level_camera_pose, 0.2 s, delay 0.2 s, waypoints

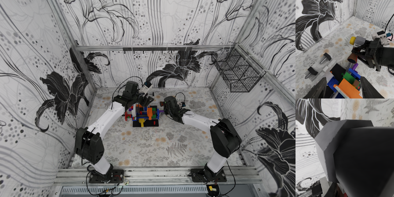R 131 736 568, -14 54 83, 10 84 -53, 26. L 6 622 533, 66 54 52, 62 0 -78, 55. Camera 895, 0 77 64, 100 1 0
R533684392486554583510584447026 L502656383566554552562500422055

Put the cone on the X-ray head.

R533684393487551585509586450000 L502655383565555552563499422056
